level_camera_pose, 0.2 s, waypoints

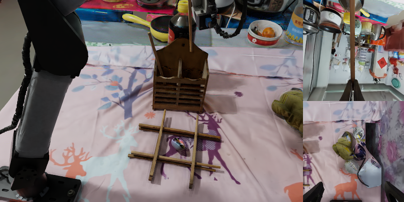R 447 257 439, 8 90 43, 98 0 -18, 93. L 73 163 555, -10 36 93, -98 14 -16, 6. Camera 554, 0 69 72, 100 0 0
R612564360508590543598500482093 L518541389490536593402514484006

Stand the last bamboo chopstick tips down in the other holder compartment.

L529553391486534593401499485000
